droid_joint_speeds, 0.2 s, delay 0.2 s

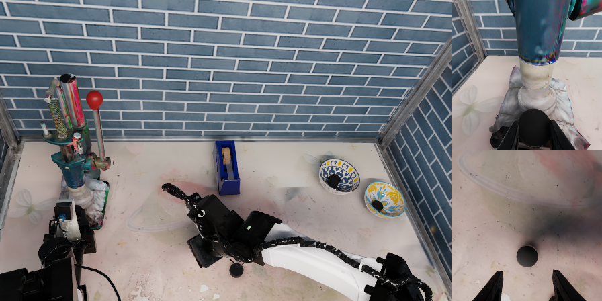R joints 50 128 107 -43 10 17, 373 79 74, 40 20 -89, 49 -87 2, 54. L joints 12 118 36 70 10 2, 465 378 64, 98 4 -21, 4 -100 0, 33. Camera 3 194 888, 61 -19 -77, -12 -98 14

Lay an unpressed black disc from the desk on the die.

[0.01, -0.01, 0.00, -0.01, 0.02, 0.01, 0.43, 0.00, 0.00, 0.00, 0.00, 0.00, 0.00, 0.79]
